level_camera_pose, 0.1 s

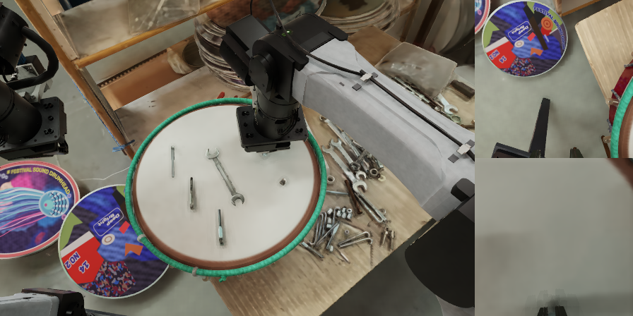R 8 482 332, -13 98 16, 98 11 15, 7. L -316 404 294, -5 97 23, 98 1 18, 21. Camera 655, -7 84 54, 100 8 0
R502621333487598516598511515007 L421601323495597523598501518021

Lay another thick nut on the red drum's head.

R499619335486597521599511512000 L421601323494597523598501518020
